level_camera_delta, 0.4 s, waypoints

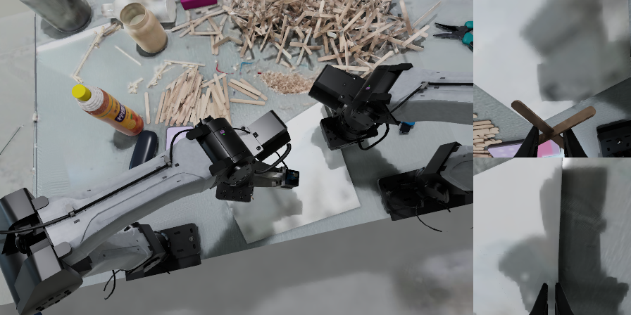R 122 689 178, -13 99 -7, 96 14 26, 8. L -93 621 78, -5 100 -6, -11 -6 -99, 26. Camera 705, -16 97 20, 99 16 0

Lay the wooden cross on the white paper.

R500500500500500500493 L538563497506518495493
